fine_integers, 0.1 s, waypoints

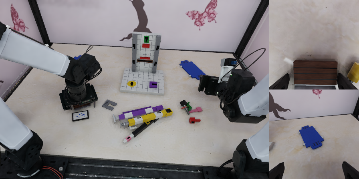R 370 -300 95, 96 2 -27, 0 -100 -10, 94. L 260 233 15, 29 17 -94, 48 -87 0, 79. Camera -193 5 543, 72 2 -69, 5 -100 3
36999,-29989,9452,-24397,945,-18512,9380,25957,23343,1466,-29147,-7526,-5061,7896

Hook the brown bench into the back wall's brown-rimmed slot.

37009,-29989,9471,-24390,947,-18520,9380,26042,23070,1510,-29227,-7376,-5183,7950
